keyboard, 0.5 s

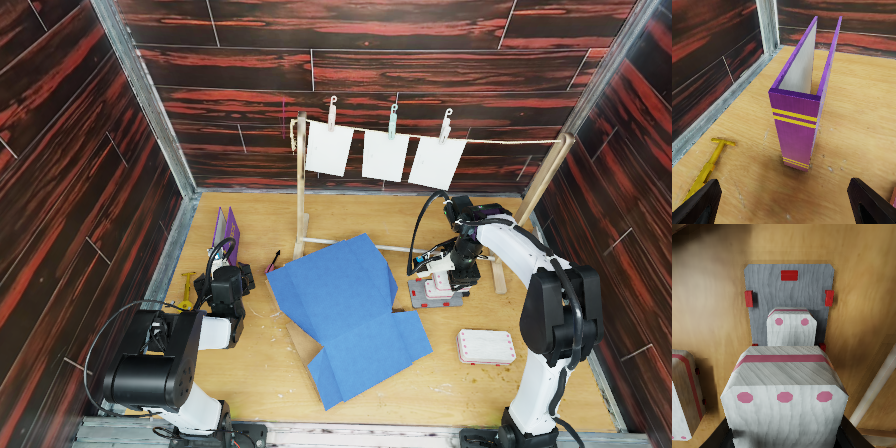R 299 799 462, 0 100 1, -3 -1 100, 57. L -301 806 485, -39 41 83, 92 7 39, 91. Camera 893, 0 78 63, 100 0 0

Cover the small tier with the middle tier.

R> a3 f7 w4 x3
